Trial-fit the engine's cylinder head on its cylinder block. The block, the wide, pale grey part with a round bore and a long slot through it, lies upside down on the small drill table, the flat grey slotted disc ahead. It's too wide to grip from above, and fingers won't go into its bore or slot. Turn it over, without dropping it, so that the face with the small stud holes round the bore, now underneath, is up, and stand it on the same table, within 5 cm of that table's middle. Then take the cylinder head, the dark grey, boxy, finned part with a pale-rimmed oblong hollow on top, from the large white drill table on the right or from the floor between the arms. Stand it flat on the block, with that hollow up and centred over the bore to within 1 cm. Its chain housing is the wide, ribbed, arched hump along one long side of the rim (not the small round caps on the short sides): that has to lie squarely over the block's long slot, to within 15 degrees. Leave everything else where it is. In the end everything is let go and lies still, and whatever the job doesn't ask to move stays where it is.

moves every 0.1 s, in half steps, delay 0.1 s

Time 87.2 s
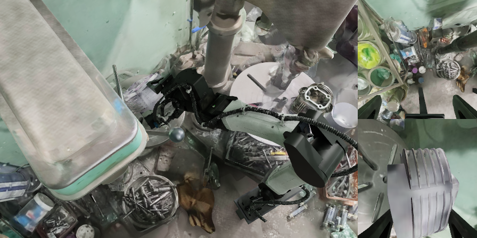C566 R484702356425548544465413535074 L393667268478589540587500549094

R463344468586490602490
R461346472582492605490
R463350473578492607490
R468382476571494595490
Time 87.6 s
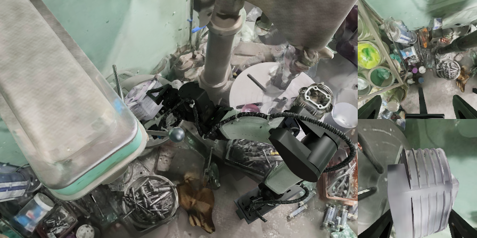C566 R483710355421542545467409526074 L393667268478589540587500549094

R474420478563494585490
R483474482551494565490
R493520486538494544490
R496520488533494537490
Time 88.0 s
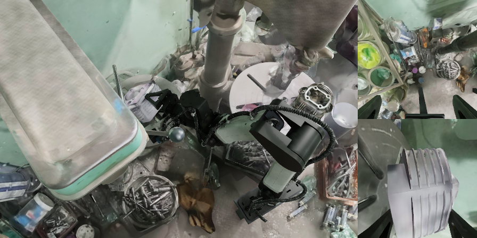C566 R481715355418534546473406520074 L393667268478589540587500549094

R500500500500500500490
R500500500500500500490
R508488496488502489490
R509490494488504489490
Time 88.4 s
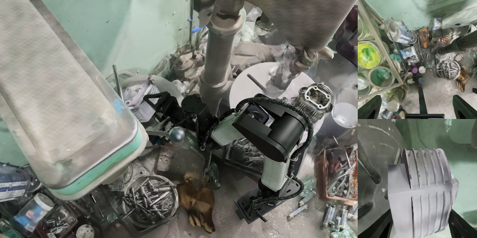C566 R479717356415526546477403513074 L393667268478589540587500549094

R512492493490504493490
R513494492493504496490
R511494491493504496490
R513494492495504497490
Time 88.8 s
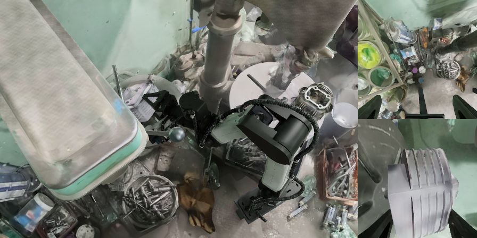C566 R479716356416529546475404515074 L393667268478589540587500549094

R513494492495504497490
R513496492494504498490
R513498492494504498490
R513500492494504498490
R513500492494504498490
R513502492494504498490
R513504492494504498514
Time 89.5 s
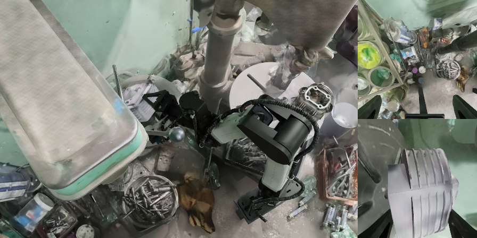C566 R479716356416529546475404515074 L393667268478589540587500549094

R513506492494504498510
R514514490495504497520
R515522488495504497510
R514526486497504498506
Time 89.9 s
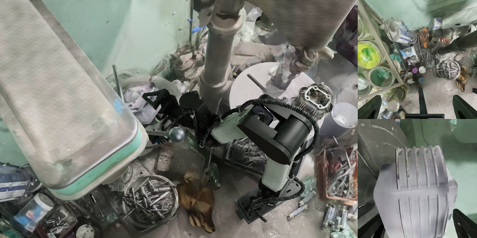C566 R479718356417531545473405516090 L393667268478589540587500549094

R513526487
R516508487503504502500
R519492486506504506500
R529492481502504501500
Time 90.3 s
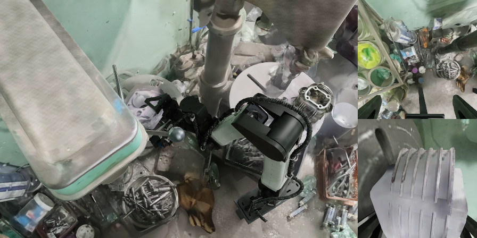C566 R481724354418535544470407519093 L393667268478589540587500549094

R537490477
R545490472498504496500
R549488470497504493500
R550478468493502488500
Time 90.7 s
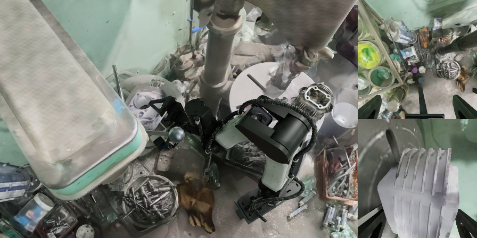C566 R485724352418536545470407518093 L393667268478589540587500549094

R551466467490502486500
R553464468476508482500
R554476466461514476500
R552488472443526474500
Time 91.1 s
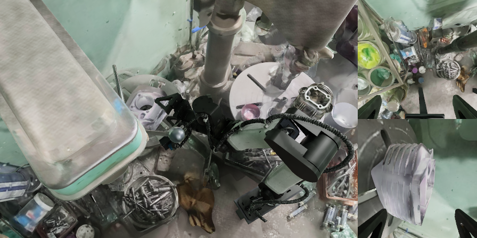C566 R491715350420539546468408521093 L393667268478589540587500549094

R550486483432536476500
R556490484423544478500
R563494482420550476500
R566494477418550475500
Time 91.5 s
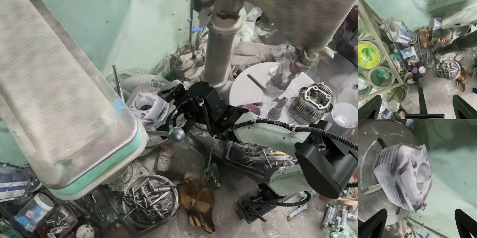C566 R493708350428555542466419548093 L393667268478589540587500549094

R567490472417550476500
R562496472431544478500
R557512466438536478500
R545530458453522481500
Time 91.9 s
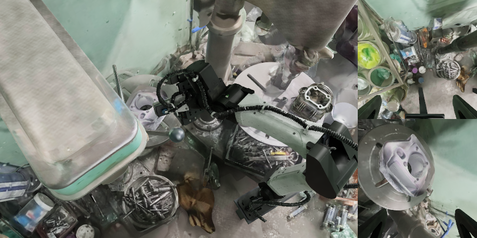C566 R498700352440571537476440576093 L393667268478589540587500549094

R535528458467514485500
R526518464478508490500
R517510471484506494500
R512504474488504497500
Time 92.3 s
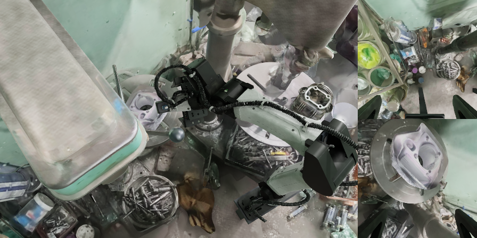C566 R502703350447579531478451585093 L393667268478589540587500549094

R510502478489504498500
R510500478491502499500
R509500479491502499500
R509500479492502497500
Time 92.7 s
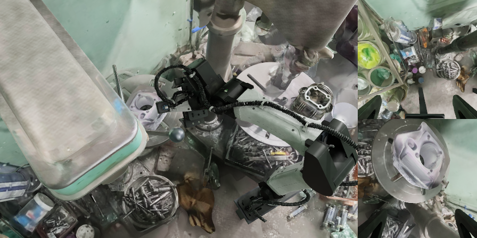C566 R502703349447579531479452585093 L393667268478589540587500549094

R509500479492502497500
R509500479492502497500
R509500479492502497500
R509500479492502497500
R511500481492502497500
R508498481494502498500
R504496486
R502492489
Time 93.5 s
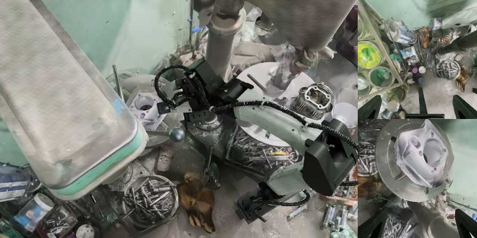C566 R503704348449581529479455587093 L393667268478589540587500549094

R504492491
R504492491
R501492491
R501492491
R501492491
R503492492
R503492492
R503492492
R503490492
R516490487498500499493
R529488481498502496493
R565482467492506490484
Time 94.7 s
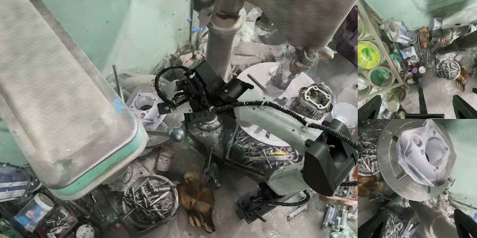C566 R504705347449582528479457588089 L393667268478589540587500549094

R598482454489508483488
R633484444484514477491
R653490436481516471500
R665498432479522470500
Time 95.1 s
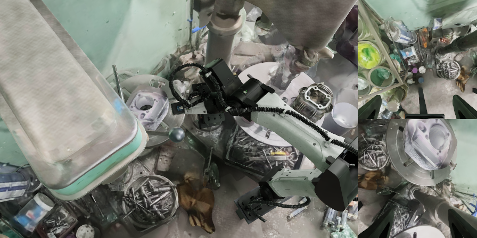C566 R517699343454584529484460590074 L393667268478589540587500549094

R669504430481526468500
R670504435484534470500
R671506438484540470500
R671510445486550471500
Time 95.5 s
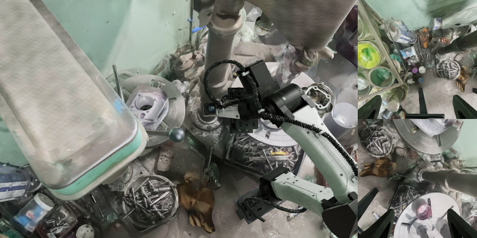C566 R541694336467589532500466594073 L393667268478589540587500549094

R667512448486558474500
R656512453484564480500
R645512455483566486500
R631516462481566497500
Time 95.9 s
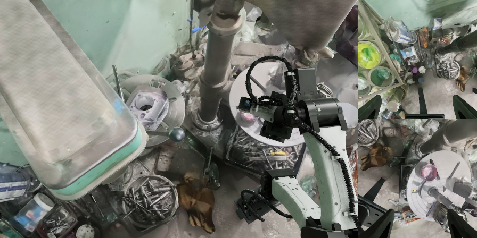C566 R566692331486591538535468588073 L393667268478589540587500549094

R618514470481564507500
R606516489480558523500
R598518505481554536500
R598524526484542549500
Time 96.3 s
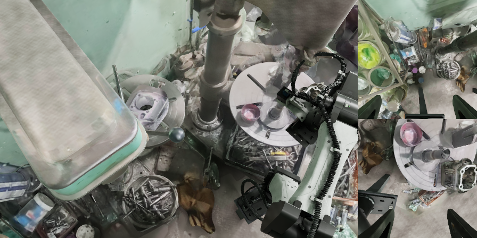C566 R589693328499594533572477566073 L393667268478589540587500549094

R598524544488532554500
R593524562491514549500
R582524571492500545500
R558518575490484529500
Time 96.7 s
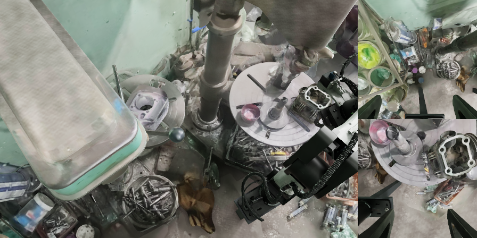C566 R610698337483595526588503548073 L393667268478589540587500549094

R541516575487474520500
R519518573480464508500
R502520573474454502500
R490524565470450495500
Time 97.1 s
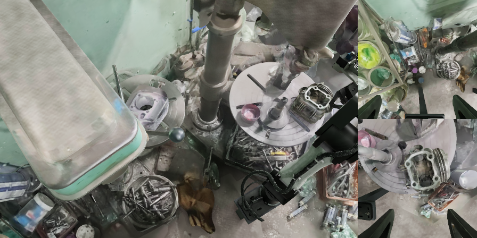C566 R622700354476594522583508556073 L393667268478589540587500549094

R490526555469452489500
R487526527469460489500
R486522507471468493500
R488520482473480497500
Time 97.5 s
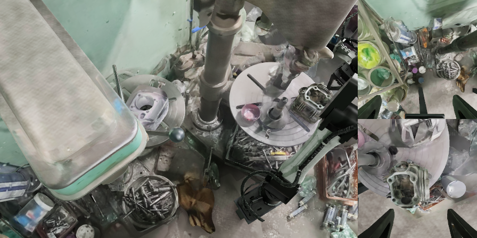C566 R623702369480597512570505571073 L393667268478589540587500549094

R489516473477486502500
R488516468479490503500
R487516472481490504500
R486518474482490505500
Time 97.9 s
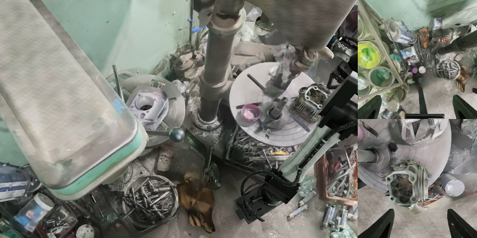C566 R623702369482598509568506573073 L393667268478589540587500549094

R486518474482490505500
R485518476482490505500
R485518476482490505500
R485516476482490505500
R485516476482490505500
R485518476482490505500
R487518477482490505500
R487518477484490506500
R487518477484492506500
R485518476484492506500
R485518476484492506500
R485518476484492506500
R485518476484492506500
R485518476484492506500
R486518478484492506500
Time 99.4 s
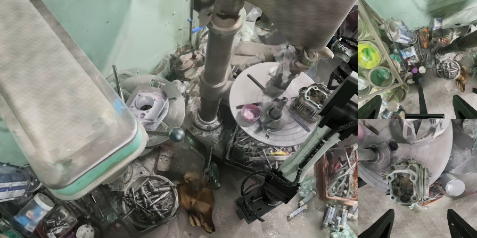C566 R623702368482598507567507574073 L393667268478589540587500549094

R488516482485494504500
R488512485488496504500
R490506486491496503500
R490502486492498504500
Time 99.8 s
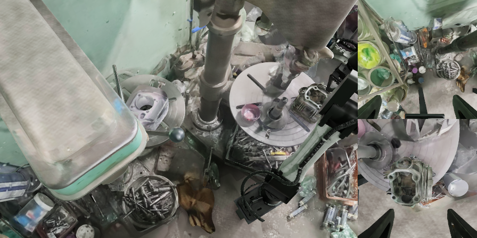C566 R623704368482598504566509575073 L393667268478589540587500549094

R490502486492498504500
R490502486492498504500
R490502486492498504500
R490502486492498504500
R490502486492498504500
R490502486492498504500
R490502486492500504500
R490500486492500504500
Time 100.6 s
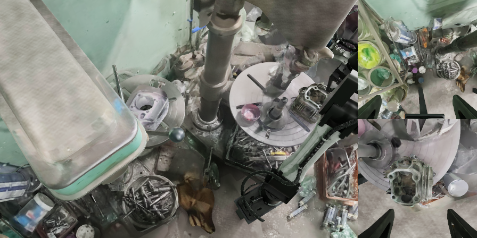C566 R623704368482598503565510575073 L393667268478589540587500549094

R490500486492500504500
R490498486494500506500
R487498487495500504500
R487496487495500504500
R489496488495500504500
R489496488495500504500
R489496488495500504500
R487496487495500504500
R489498488495500504500
R490496486495500504500
R490496486495500504500
R490496486495500504500
R490498486495500504500
R490496486495500504500
R490496486495500504500
R490496486495500504500
R490498486495500504500
R490498486495500504500
R490496486495500504500
R490496486495500504500
R490498486495500504500
R490498486495500504500
R490498486495502504500
R490498486495502504500
R491506489493502503500
R492516494492504504500
R493534500492506504500
R495550504493506503500
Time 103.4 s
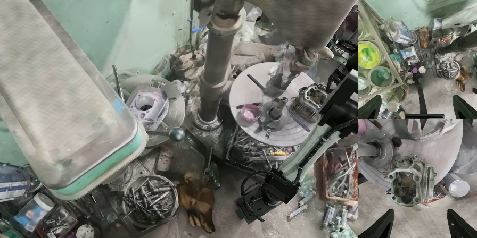C566 R622705367481598502564511576073 L393667268478589540587500549094

R494562506494506501500
R502562516501508498500
R510560528509508494500
R519560539515508488500
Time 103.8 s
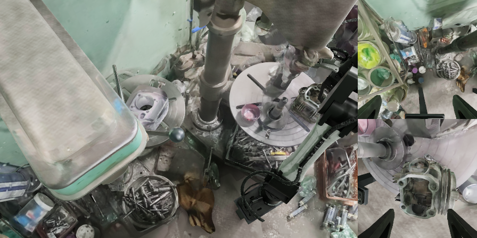C566 R618712363474596492563523574073 L393667268478589540587500549094

R523552544519506486500
R500500500500500500500
R500500500
hold
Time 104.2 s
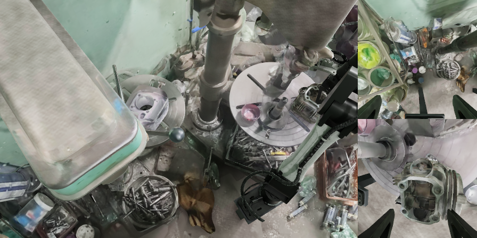C566 R617714362474596491563524574073 L393667268478589540587500549094

R502500504
R504502508
R506502509
R506502509
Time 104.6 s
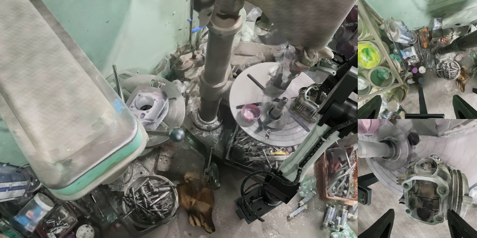C566 R616713361473596490563526573073 L393667268478589540587500549094

R508502510
R507496512
R508490513
R511482517
R511476517504500498500
R511482517505502496500
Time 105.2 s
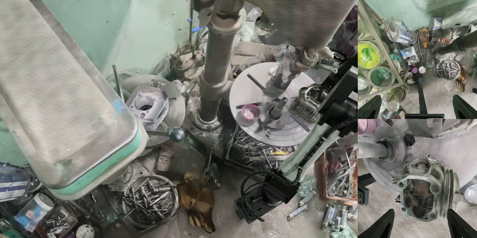C566 R618712364475596492563523574073 L393667268478589540587500549094

R509490516504502498500
R511496517505504496500
R517500525509504494500
R519504529510506492500
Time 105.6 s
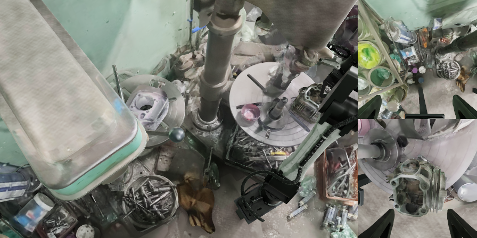C566 R620711366477597495564519575073 L393667268478589540587500549094

R524506535514506490500
R524508535514506490500
R524510535514506490500
R524510535514506490500
